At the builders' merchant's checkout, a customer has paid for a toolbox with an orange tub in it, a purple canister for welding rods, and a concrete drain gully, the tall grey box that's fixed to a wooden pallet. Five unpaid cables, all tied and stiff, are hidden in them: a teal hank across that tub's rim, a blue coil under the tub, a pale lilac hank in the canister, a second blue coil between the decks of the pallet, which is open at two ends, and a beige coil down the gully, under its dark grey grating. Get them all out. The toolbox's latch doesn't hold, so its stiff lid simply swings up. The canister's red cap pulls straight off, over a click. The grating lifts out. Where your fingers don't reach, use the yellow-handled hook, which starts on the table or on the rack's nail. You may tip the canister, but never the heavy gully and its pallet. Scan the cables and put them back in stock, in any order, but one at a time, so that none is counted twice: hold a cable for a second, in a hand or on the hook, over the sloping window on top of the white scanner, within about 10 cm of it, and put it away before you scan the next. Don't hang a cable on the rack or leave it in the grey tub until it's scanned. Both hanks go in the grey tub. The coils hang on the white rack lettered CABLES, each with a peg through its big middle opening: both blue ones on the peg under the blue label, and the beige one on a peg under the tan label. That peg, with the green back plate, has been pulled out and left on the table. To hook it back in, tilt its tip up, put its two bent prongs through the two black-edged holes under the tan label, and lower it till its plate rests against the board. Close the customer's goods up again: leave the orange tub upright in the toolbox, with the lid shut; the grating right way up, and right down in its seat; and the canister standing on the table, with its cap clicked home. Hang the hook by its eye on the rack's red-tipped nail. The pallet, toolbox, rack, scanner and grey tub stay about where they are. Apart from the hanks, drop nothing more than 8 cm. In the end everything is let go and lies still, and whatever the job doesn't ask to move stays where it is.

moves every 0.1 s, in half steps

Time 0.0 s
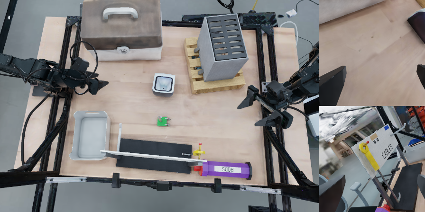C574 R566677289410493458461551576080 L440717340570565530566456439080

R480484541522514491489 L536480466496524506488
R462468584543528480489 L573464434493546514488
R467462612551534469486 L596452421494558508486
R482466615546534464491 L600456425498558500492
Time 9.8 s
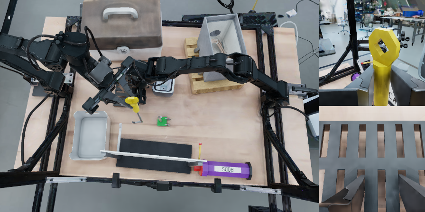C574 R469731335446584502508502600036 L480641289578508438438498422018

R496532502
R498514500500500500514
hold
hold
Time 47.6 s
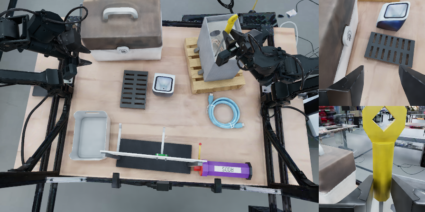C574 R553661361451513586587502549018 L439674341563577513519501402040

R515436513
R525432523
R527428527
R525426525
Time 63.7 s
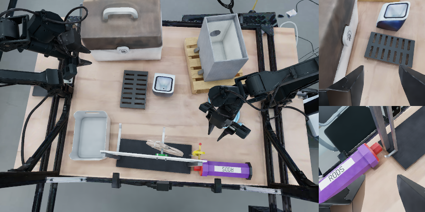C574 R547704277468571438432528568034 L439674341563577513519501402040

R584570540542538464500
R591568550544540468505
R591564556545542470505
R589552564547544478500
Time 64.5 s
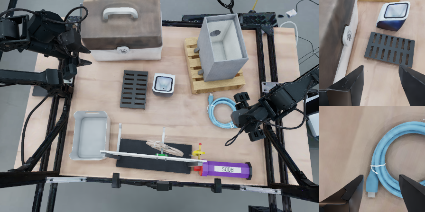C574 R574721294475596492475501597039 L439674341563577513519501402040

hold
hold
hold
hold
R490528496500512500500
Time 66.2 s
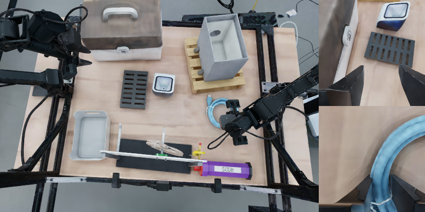C574 R569738293475597497491501600020 L439674341563577513519501402040

R500500500500500500480
hold
hold
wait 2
R492454500500500502490
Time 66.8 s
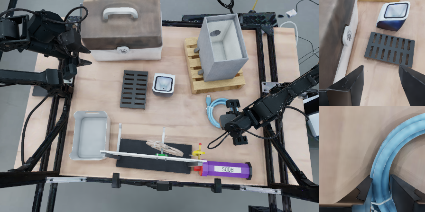C574 R569738293474597497491501600019 L439674341563577513519501402040

R484406501500500506490
R442398507501500520490
R407416513502500532490
R385422522498506538490
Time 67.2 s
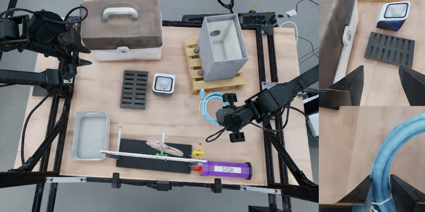C574 R555719295460592497492500600019 L439674341563577513519501402040

R387426530496510534490
R388432542487518531490
R388436550479522527490
R389444555463528524490
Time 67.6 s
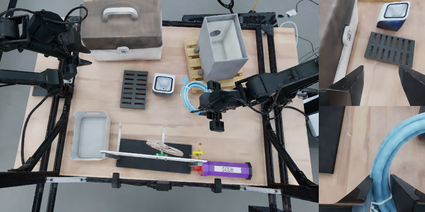C574 R535708302444583495502507600019 L439674341563577513519501402040

R391450557451530520490
R391448559447530519490
R391446557449528521490
R393442555457524522490
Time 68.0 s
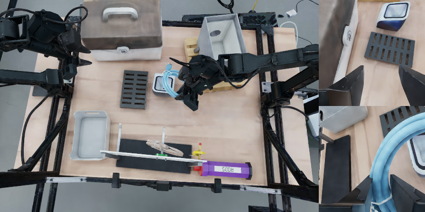C574 R510697314430569481521545587019 L439674341563577513519501402040

R393438555463520524490
R422478540477514517490
R451520526489508511490
R480528509496504504490
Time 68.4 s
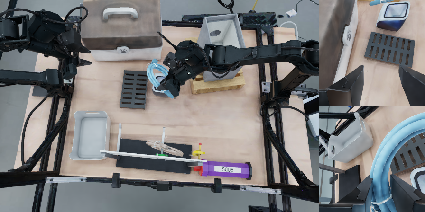C574 R496694321422559478523559577019 L439674341563577513519501402040

R494508500
R500494498
hold
hold
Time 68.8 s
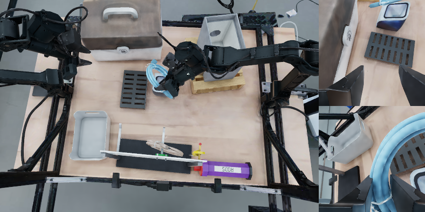C574 R496695321421558478523560577019 L439674341563577513519501402040

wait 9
R475472477485490511490
R450440452469478522490
R435426431459468530490
R434430425458464532490
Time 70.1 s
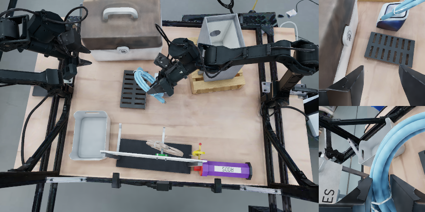C574 R486684311419539456502577564019 L439674341563577513519501402040

R442434427460460534490
R450432426462456536490
R465434432466454538490
R475440437470450538490
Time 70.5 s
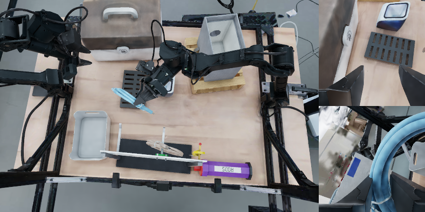C574 R476671296431504427466587537019 L439674341563577513519501402040

R491462440476448535490
R499476440482446535490
R499494440491466520490
R499500436496486508490
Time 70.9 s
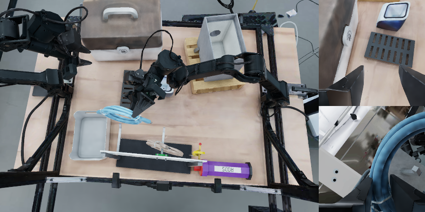C574 R476667284456484412443581513019 L439674341563577513519501402040

R493504440
R493504440
R493504442
R491504444
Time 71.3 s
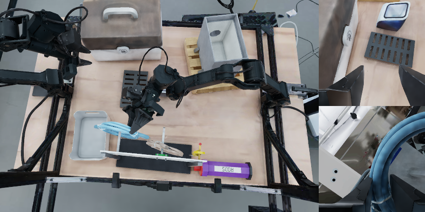C574 R475668272456484411443581513019 L439674341563577513519501402040

R491506446
R493508446
R496524468
R497534488
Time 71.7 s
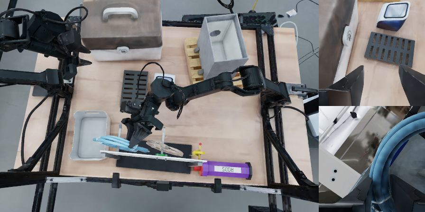C574 R474671263457484411443581513019 L439674341563577513519501402040

R496542502
R498542502
R500522500500500500517
R500510500500500500517
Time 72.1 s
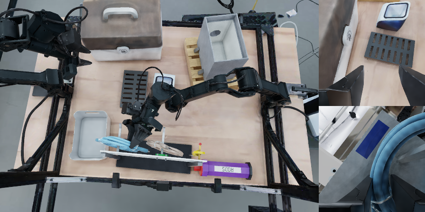C574 R473678264456484411443581513026 L439674341563577513519501402040

R500502500500500500514
hold
hold
hold
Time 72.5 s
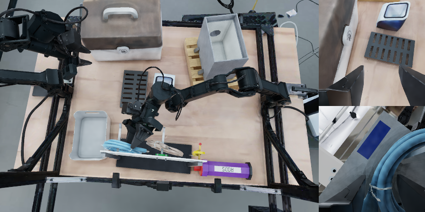C574 R474677264456484412443581513034 L439674341563577513519501402040

hold
hold
hold
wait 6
R522510541
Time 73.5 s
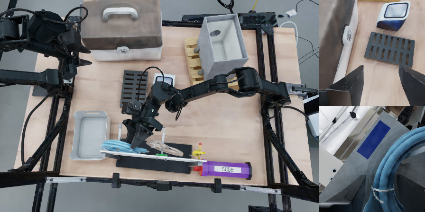C574 R474678265456484412443581513034 L439674341563577513519501402040

R542520586500502498500
R527528603515522489512
R502528592529542483512
R488544581545548482508
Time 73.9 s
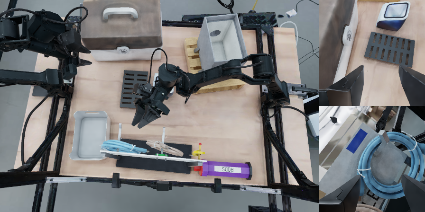C574 R477683283440499420454582534045 L439674341563577513519501402040

R484560579553544481500
R480566577559536479500
R478572579563532477500
R476578583563526475492
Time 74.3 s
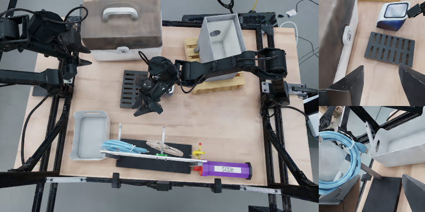C574 R474696298427533441474568569046 L439674341563577513519501402040

R476580589563524473492
R483586597563522469495
R493588598560520465500
R503586606560516463500
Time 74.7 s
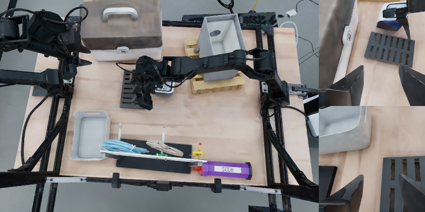C574 R471715320433571478500529596039 L439674341563577513519501402040

R513588609560516461500
R502576578543510474500
R484566549523506485500
R485536515508502494500
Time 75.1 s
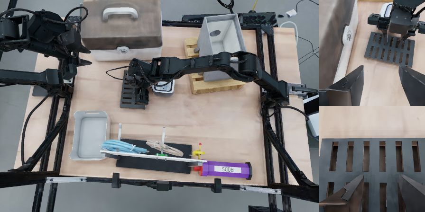C574 R471730334445584502508503600039 L439674341563577513519501402040

R494510502
hold
hold
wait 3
R490498502
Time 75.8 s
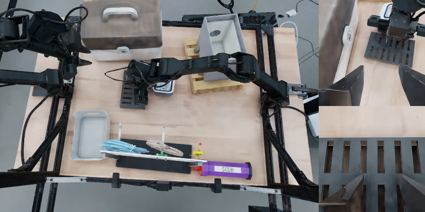C574 R470730335445584503508502600039 L439674341563577513519501402040

R482498503500500502500
R480502503
R482506501
R488502501
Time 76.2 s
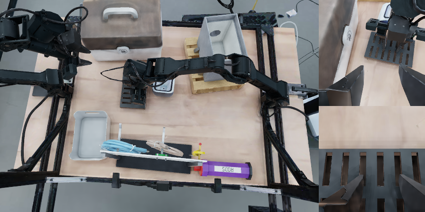C574 R467730335445583503508502600039 L439674341563577513519501402040

R496502502
hold
hold
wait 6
R496506498500502500500
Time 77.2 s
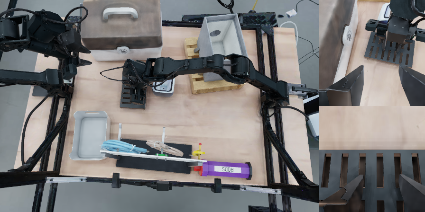C574 R466731335445583503508502600039 L439674341563577513519501402040

R494512500
R490518500
R488518501
R492508500
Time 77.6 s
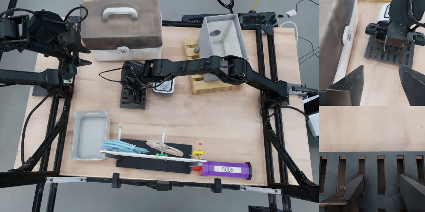C574 R464733335445583503509502600038 L439674341563577513519501402040

R498504500
hold
R500504502
hold
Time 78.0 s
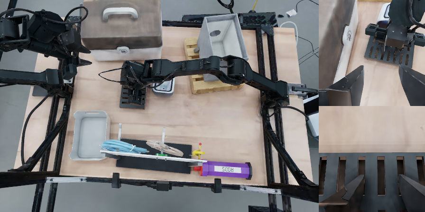C574 R464733335444583503509502600038 L439674341563577513519501402040

R502504500
hold
hold
R500502500500502500461
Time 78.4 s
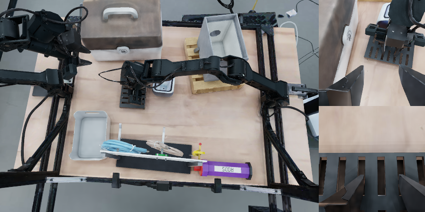C574 R464733335444583503509502600038 L439674341563577513519501402040

R500502502500502500461
R500500498500500500465
R500500500500500500465
R500500500500500500465
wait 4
R504462500
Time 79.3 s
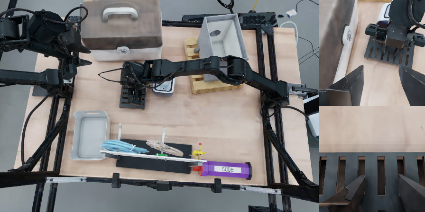C574 R464733335445583504509502600035 L439674341563577513519501402040

R506424500500502502490
R512386501498504508490
R518366503497506514490
R534368504495506514490
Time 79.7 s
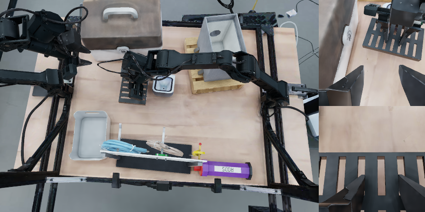C574 R468713336442581504512504599035 L439674341563577513519501402040

R544372508495504514490
R557378513496500510490
R565384519496496508490
R579398526496492508490
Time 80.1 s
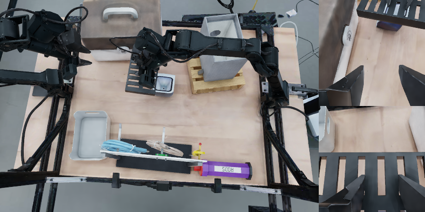C574 R479690339437578501512508599035 L439674341563577513519501402040

R588404530498488508490
R598422533500484504490
R604430537502482504490
R610448541502480502490
